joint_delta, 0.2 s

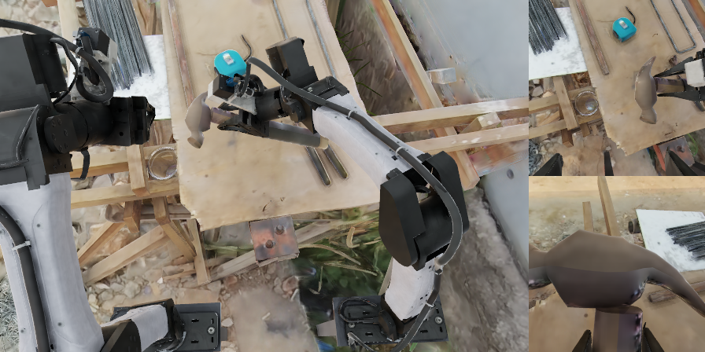R joints 26 111 89 -26 -45 -45, 391 96 202, 11 85 -51, 99 -6 12, 34. L joints 8 79 106 -80 16 10, 306 226 366, 62 -18 -76, -17 -98 10, 71. Camera -22 23 872, 39 0 -92, -4 -100 -1

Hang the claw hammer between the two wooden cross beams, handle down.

R495434493555434547466 L494501515508519499499
